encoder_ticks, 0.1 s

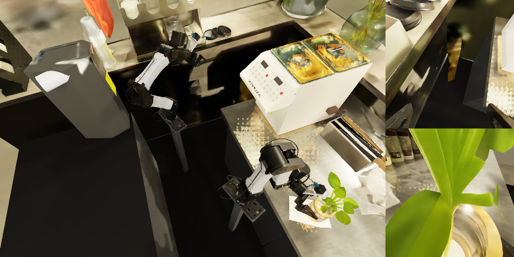R joints -22 100 13 64 62 18, 202 -553 80, 7 -98 -19, -99 -8 6, 95. L joints 19 50 63 -49 16 10, 270 355 299, 82 -1 -58, 1 -100 3, 95. Camera -306 -462 1058, 28 49 -82, 80 -60 -8
1798,3188,2194,2771,2751,2248,95,2265,2622,2766,1488,2229,2156,95

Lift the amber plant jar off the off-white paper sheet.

1785,3196,2198,2820,2718,2231,91,2265,2622,2766,1488,2229,2156,95
